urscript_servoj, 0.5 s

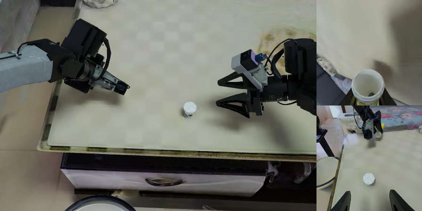R joints 23 99 56 8 -52 -28, 339 -139 108, 15 93 -34, 99 -16 0, 59. L joints -34 117 88 -29 -19 86, 451 193 41, 60 -1 -80, -72 41 -55, 31. Camera -120 0 718, 57 1 -82, 2 -100 0
servoj([0.4074, 1.7223, 0.9794, 0.1423, -0.9120, -0.4959]) # right
rq_move(93) # right
servoj([-0.5951, 2.0374, 1.5346, -0.5040, -0.3333, 1.5067]) # left
rq_move(170) # left

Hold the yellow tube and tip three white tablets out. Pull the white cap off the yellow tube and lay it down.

servoj([0.4070, 1.7247, 0.9570, 0.1472, -0.9037, -0.4952]) # right
rq_move(90) # right
servoj([-0.5927, 2.0395, 1.5320, -0.5013, -0.3241, 1.5151]) # left
rq_move(255) # left
